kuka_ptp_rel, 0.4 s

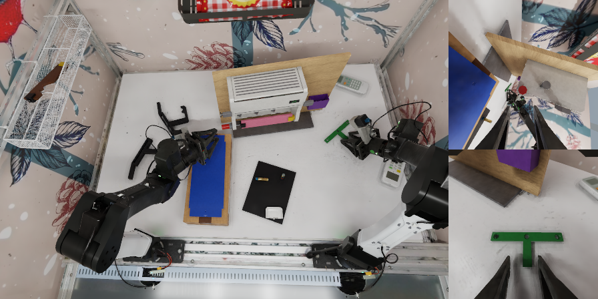R joints -27 112 57 -11 -47 -58, 398 -368 18, 57 53 -62, 67 -74 -2, 41. L joints -20 87 26 47 24 -101, 353 105 140, 70 -68 -22, 34 6 94, 35. Camera 0 5 853, 39 8 -92, 3 -100 -8

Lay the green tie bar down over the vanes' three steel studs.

R: PTP_REL {A1 -0.03, A2 0.01, A3 0.02, A4 -0.17, A5 0.18, A6 -0.23}
R: GRIP(40.1)
L: GRIP(35.5)
